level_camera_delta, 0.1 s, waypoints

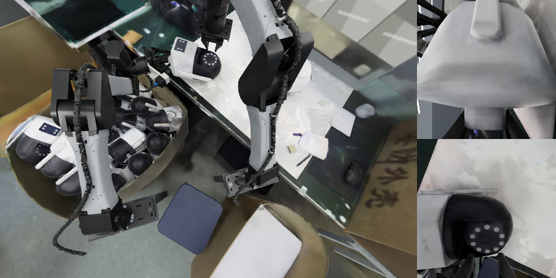R 60 401 448, 5 98 17, 98 -2 -17, 27. L -98 493 474, 90 0 44, 2 100 -4, 40. Camera 558, 12 96 27, 99 -12 0

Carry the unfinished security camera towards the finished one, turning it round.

R513495502499500501540 L500500500500500500528
